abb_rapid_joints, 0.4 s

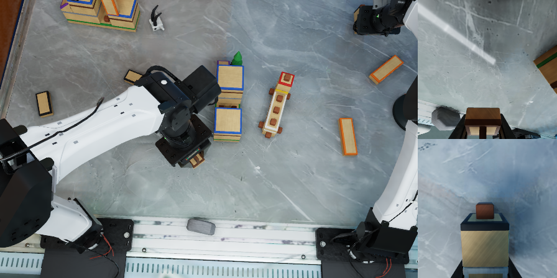R joints -7 138 112 -37 -6 -7, 570 -358 28, 46 4 -89, 4 -100 -3, 32. L joints -45 91 63 -58 16 -86, 169 75 76, -16 -24 -96, 65 -75 7, 31. Camera -30 42 792, 32 0 -95, 4 -100 1
T_ROB_R: MoveAbsJ [-7.5,137.7,112.1,-37.4,-5.9,-7.4], vmax, fine, tool0;
T_ROB_R: g_MoveTo 32.3;
T_ROB_L: MoveAbsJ [-44.8,91.3,62.5,-58.4,16.0,-85.7], vmax, fine, tool0;
T_ROB_L: g_MoveTo 31.4;

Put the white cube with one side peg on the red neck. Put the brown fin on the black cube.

T_ROB_R: MoveAbsJ [-3.8,123.5,102.8,-34.7,-9.8,4.6], vmax, fine, tool0;
T_ROB_R: g_MoveTo 0.0;
T_ROB_L: MoveAbsJ [-42.7,88.9,64.3,-51.2,21.0,-67.9], vmax, fine, tool0;
T_ROB_L: g_MoveTo 0.0;
